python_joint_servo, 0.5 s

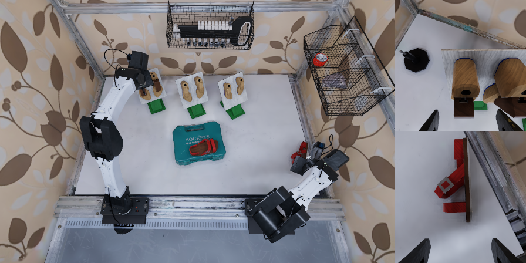R joints -54 56 32 -42 -14 -26, 158 -455 89, 42 -17 -89, -41 -91 -2, 70. L joints -11 117 111 -50 -21 -28, 523 266 211, 58 25 -78, 40 -92 0, 62. Camera -122 -27 947, 47 3 -88, 1 -100 -2
right.servo_j([-0.950, 0.970, 0.552, -0.739, -0.249, -0.462])
right.gripper.move(0.070)
left.servo_j([-0.201, 2.038, 1.932, -0.871, -0.360, -0.496])
left.gripper.move(0.062)

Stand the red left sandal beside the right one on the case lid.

right.servo_j([-0.943, 1.021, 0.506, -0.601, -0.284, -0.476])
right.gripper.move(0.069)
left.servo_j([-0.201, 2.033, 1.932, -0.871, -0.363, -0.496])
left.gripper.move(0.063)
